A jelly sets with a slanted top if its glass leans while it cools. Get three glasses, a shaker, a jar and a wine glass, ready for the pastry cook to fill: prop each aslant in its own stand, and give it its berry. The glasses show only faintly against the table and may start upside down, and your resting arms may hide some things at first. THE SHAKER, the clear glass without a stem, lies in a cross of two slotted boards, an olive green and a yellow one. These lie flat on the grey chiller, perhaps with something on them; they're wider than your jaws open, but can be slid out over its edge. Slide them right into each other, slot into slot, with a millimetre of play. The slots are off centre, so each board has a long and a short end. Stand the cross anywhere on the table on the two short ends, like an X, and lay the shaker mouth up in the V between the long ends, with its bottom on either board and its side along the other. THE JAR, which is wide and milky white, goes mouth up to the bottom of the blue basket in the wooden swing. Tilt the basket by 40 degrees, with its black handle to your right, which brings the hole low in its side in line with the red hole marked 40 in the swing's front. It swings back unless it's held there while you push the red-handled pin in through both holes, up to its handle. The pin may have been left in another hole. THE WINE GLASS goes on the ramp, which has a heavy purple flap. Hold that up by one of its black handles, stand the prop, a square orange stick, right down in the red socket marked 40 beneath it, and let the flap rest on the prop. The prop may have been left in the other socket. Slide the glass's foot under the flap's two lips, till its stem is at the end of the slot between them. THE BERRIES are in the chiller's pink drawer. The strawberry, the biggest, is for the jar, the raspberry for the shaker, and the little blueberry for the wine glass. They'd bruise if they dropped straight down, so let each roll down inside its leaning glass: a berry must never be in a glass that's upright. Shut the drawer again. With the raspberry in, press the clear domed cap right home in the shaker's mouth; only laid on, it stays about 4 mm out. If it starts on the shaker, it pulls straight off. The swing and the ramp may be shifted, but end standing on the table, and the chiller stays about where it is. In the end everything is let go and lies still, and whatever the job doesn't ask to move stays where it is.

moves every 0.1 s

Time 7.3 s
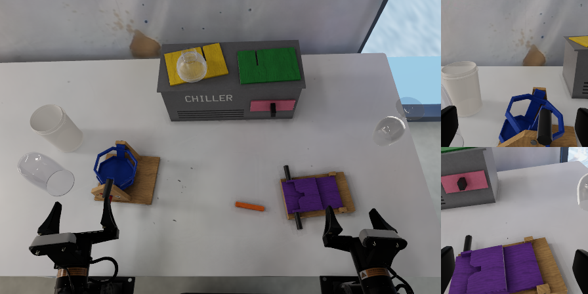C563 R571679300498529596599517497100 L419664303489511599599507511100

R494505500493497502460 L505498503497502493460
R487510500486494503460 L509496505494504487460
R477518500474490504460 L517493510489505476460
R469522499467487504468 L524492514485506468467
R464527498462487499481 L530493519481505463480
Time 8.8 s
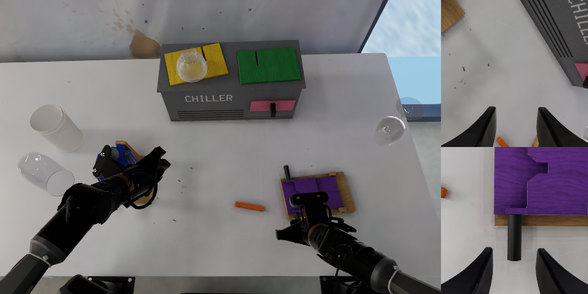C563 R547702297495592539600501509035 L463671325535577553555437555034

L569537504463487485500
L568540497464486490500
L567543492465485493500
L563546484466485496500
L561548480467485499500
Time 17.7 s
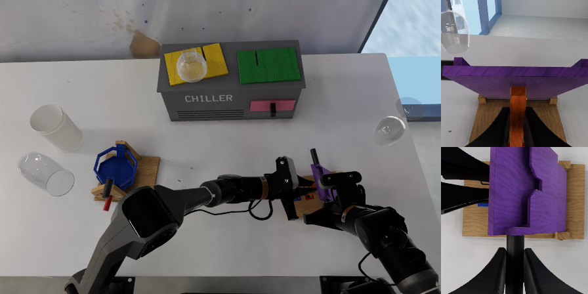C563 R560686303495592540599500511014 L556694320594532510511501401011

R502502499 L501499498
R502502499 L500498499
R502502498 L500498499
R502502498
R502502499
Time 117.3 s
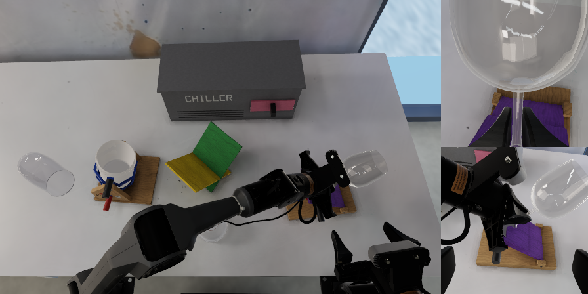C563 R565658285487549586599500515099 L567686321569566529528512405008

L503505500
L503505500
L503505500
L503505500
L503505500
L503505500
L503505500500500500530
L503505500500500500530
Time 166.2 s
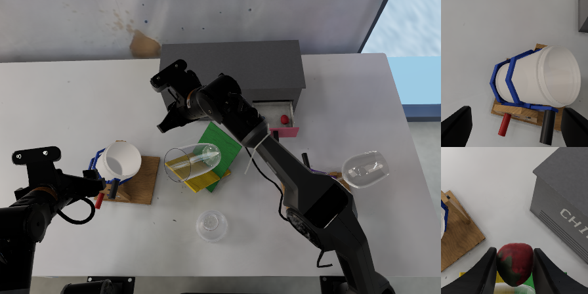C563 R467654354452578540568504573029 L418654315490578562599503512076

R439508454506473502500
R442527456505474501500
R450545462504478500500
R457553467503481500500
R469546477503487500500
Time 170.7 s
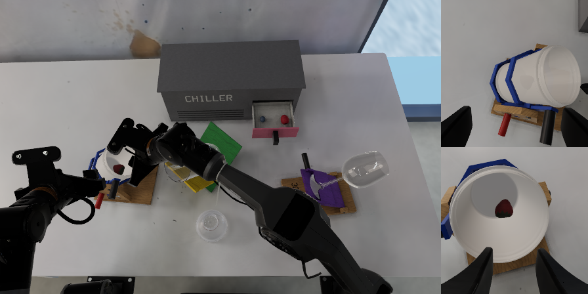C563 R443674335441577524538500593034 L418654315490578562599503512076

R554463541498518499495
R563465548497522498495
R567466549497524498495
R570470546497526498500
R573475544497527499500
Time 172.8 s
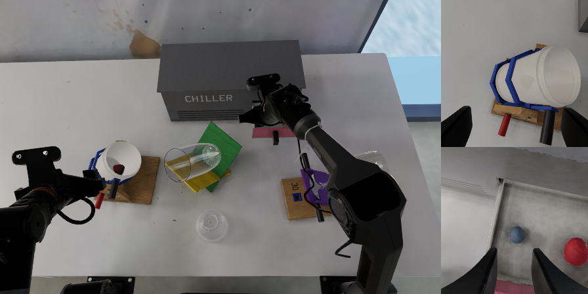C563 R526688369493591540598500518027 L418654315490578562599503512076

R503497502
R502499501
hold
hold
hold
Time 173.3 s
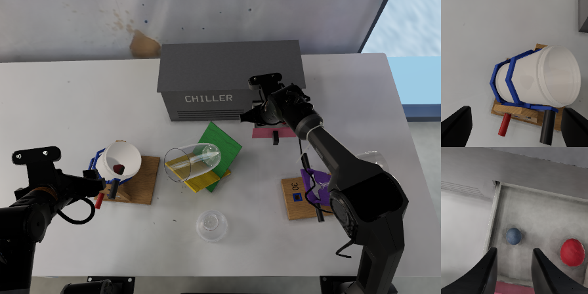C563 R527688370493591541598500517027 L418654315490578562599503512076

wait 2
R499509504
R499517507
R498524510
R499530510
R499528509
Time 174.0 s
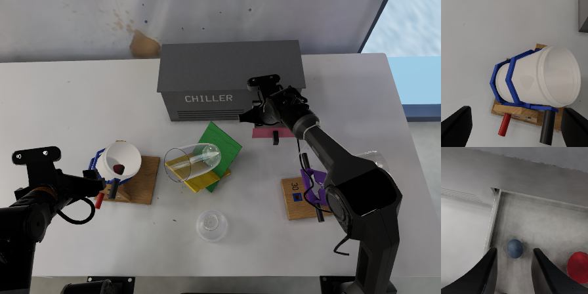C563 R526693373492590542598501517027 L418654315490578562599503512076

R500523507
R500516505
R500509503
R500506502500500499495
R500505501500500499495
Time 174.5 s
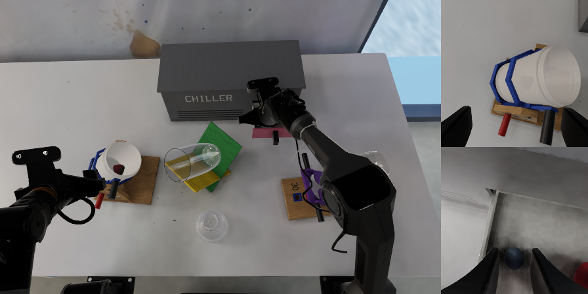C563 R526696374492591542598500517024 L418654315490578562599503512076

R500505501499500499495
R500505500499500499495
R500505500499500499495
R500503500499500500495
R499501500500500500495
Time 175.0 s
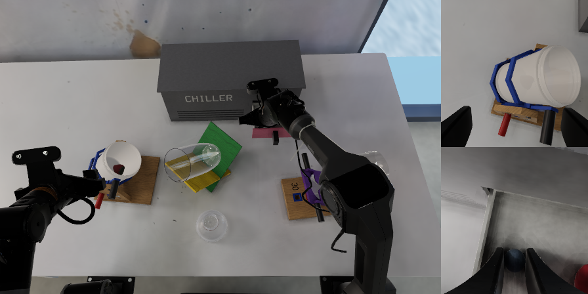C563 R526698374493591541599500517016 L418654315490578562599503512076

R499499500500500500495
R499499500500500500495
hold
hold
hold
R500493496500500500508
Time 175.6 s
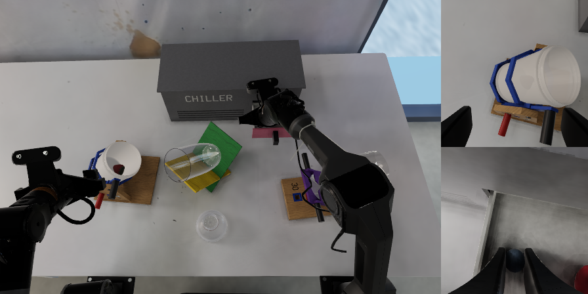C563 R526698374493591541599500517014 L418654315490578562599503512076

R499485492
R501476488
R502469485
R502471485
R502477486
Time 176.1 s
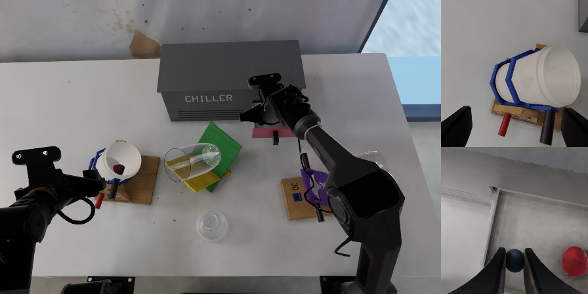C563 R527689371493590542599500517014 L418654315490578562599503512076

R502487490
R501494493
R500498494
R500498495
R500498495
R500498495
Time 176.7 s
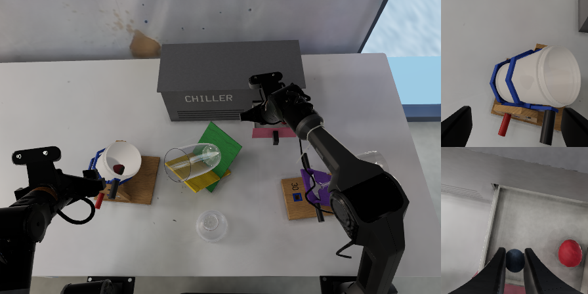C563 R527687370493591542599500517014 L418654315490578562599503512076

R500499496
R500499498
hold
hold
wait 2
R512493500499503501500
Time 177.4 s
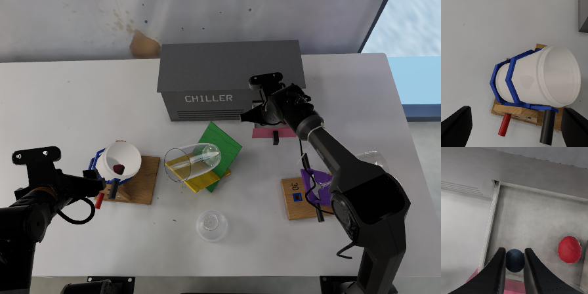C563 R527686369493591541599500517014 L418654315490578562599503512076

R525486499499507503500
R545475496499513505500
R562466494499518506500
R570462488499521507500
R571460482499522508500
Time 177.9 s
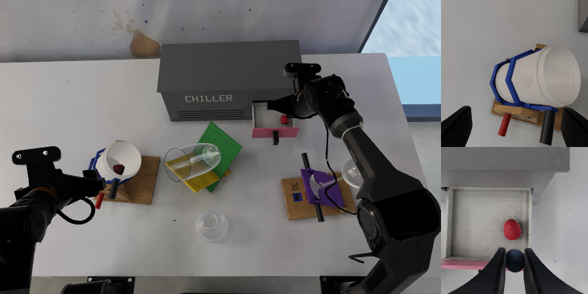C563 R547674366495591542600507497014 L418654315490578562599503512076

R568462475499522509500
R566464469499522510500
R564469462499523511500
R563473457500524511500
R560481449501526512500
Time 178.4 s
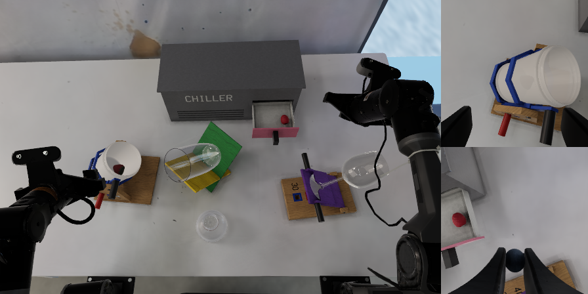C563 R574659351497590544591520465014 L418654315490578562599503512076

R557487444502527513500
R549494440504528513500
R543499439505528513500
R530502451505523510500
R521502465505518508500
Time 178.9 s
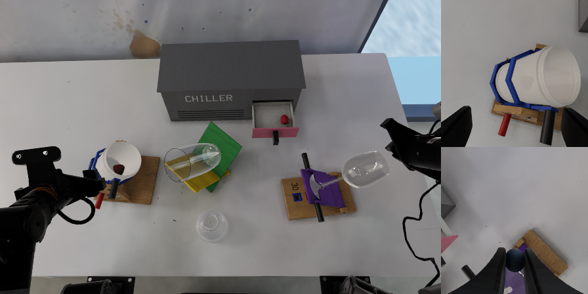C563 R592657327500587549567536436014 L418654315490578562599503512076

R511501483503510504500
R506500495502505502500
R504500501
R503500502
R503500502
R503500502
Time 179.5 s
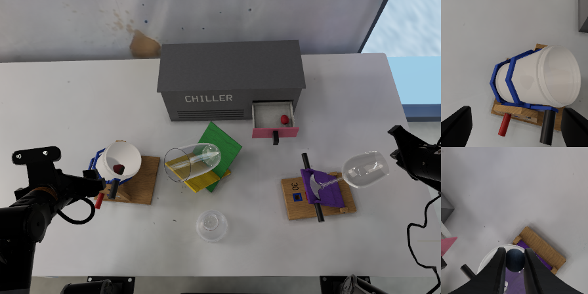C563 R593657324500586550563539433014 L418654315490578562599503512076

R503500502
R502500502
R502500502
hold
hold
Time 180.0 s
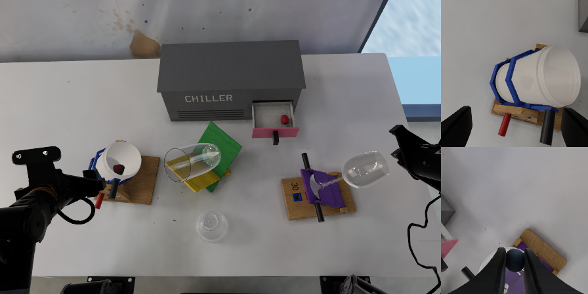C563 R594657324501586551562540432014 L418654315490578562599503512076

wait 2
R496506500497499500500
R491511500495499500500
R489516500493499500500
R489519499491500500500
R491518499491500499500
R491517499492500499500
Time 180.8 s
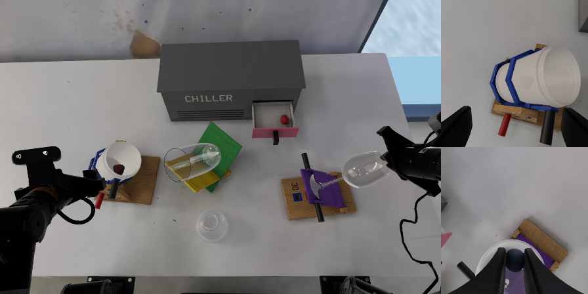C563 R590661324500589545562536430014 L418654315490578562599503512076

R494512499494499499500
R497508499497499499500
R500504499498499499514
R500503499499500499510
R500502499499499499505
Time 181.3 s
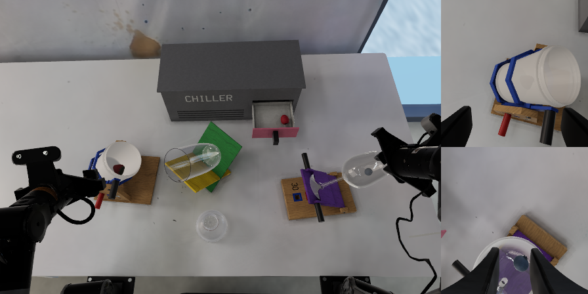C563 R588664324500591541561533428024 L418654315490578562599503512076

hold
hold
hold
hold
hold
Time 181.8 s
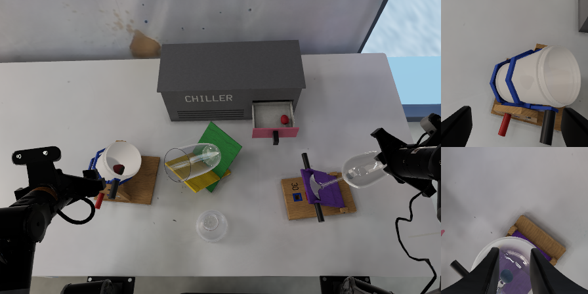C563 R588664324500591541562532428024 L418654315490578562599503512076

hold
hold
R506492500503500500500
R512483499507501500500
R515478499510501500500
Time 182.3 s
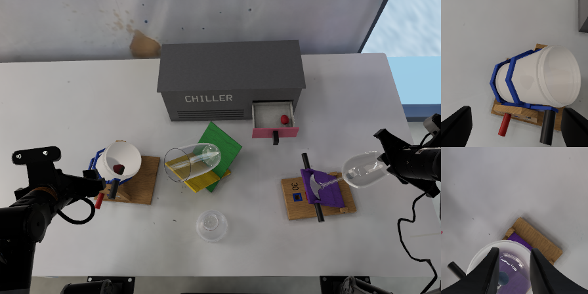C563 R590664324501591542563532429024 L418654315490578562599503512076

R513472500512501500500
R503477512507496499508
R494483523502492497508
R482492539497487494505
R474499550493484491500
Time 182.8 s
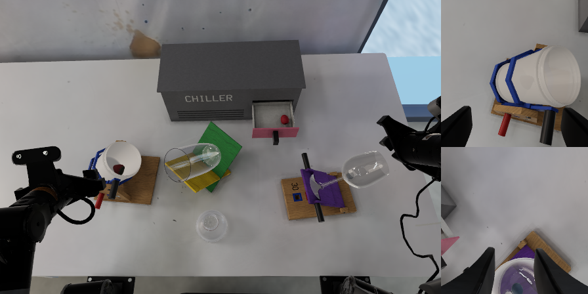C563 R589658333499588547571533438032 L418654315490578562599503512076

R467506554493484489500
R462510554494485489500
R457517550495486489500
R455521548497487489500
R452527542499487490500
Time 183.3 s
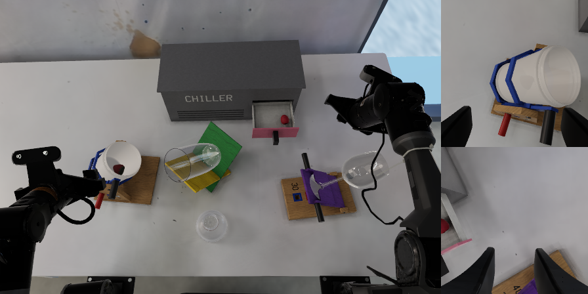C563 R572667353504593537588514455032 L418654315490578562599503512076

R451529539501487491500
R449531535503487492500
R447531531503487492500
R447529526504487493500
R448527522504488494500
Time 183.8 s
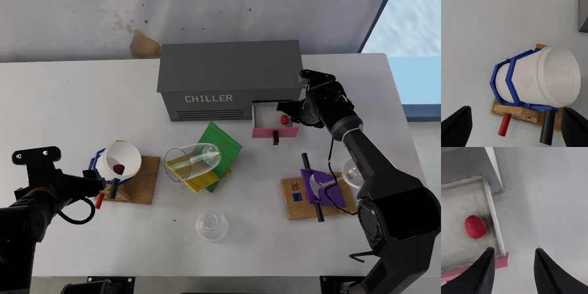C563 R550683365507593537597502475032 L418654315490578562599503512076

R460519516504491496500
R471511512504494498500
R485502508504497500500
R494496507504500501500
R498493506503501501500
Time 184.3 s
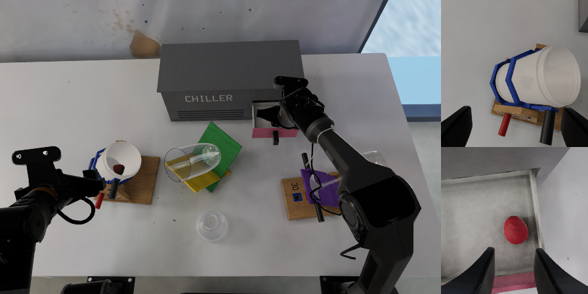C563 R541689367507592539599499484032 L418654315490578562599503512076

R500494505
R500494504
R500494504
R500494503
R500495502
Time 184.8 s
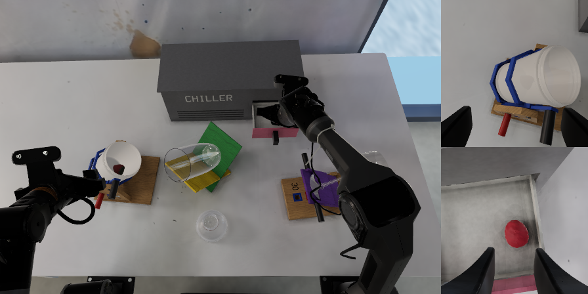C563 R541688368507591540599500483032 L418654315490578562599503512076

R500497501
hold
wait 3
R503508504
R506516509
R505523512
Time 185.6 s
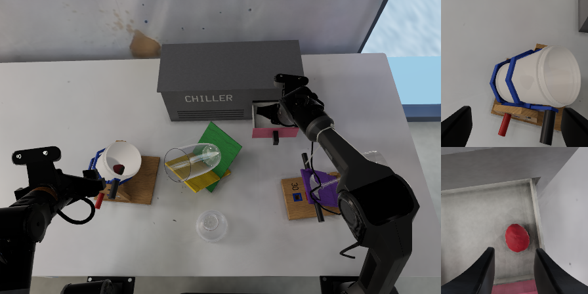C563 R541690370507591541599500483032 L418654315490578562599503512076

R505527513
R503524511
R503520509
R502513506
R502507504
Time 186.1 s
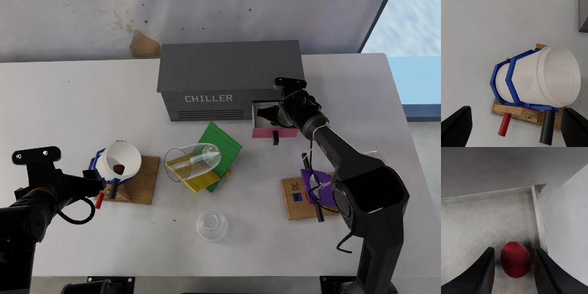C563 R542697373507591541599500483032 L418654315490578562599503512076

R502504502500501500495
R502503502500501500495
R502503502500500500495
R501503501500500500495
R501503501500500500495
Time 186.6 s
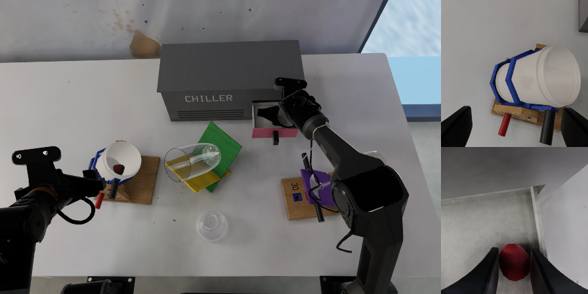C563 R542697373507591541598500482024 L418654315490578562599503512076

R501502501500500500495
hold
hold
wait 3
R498493496
R496485492
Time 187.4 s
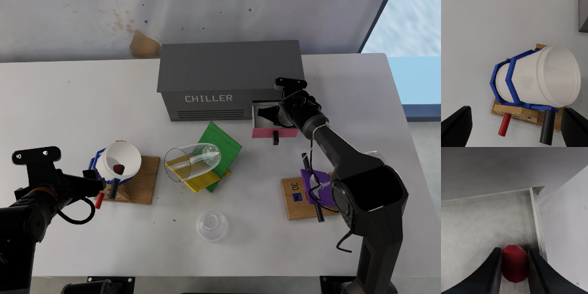C563 R542697373507591541598500482021 L418654315490578562599503512076

R496476487
R497469484
R497471484
R497476485
R497484489
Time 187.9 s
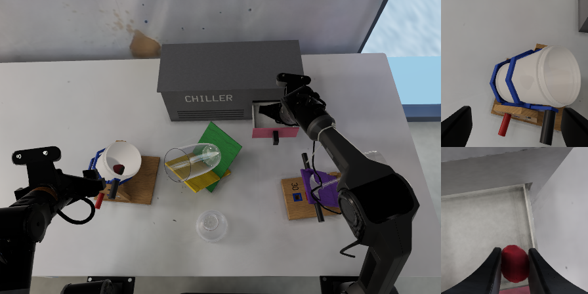C563 R543689370508591541598500482021 L418654315490578562599503512076

R496490492
R496493494
R496494495
R496494495
R496494495
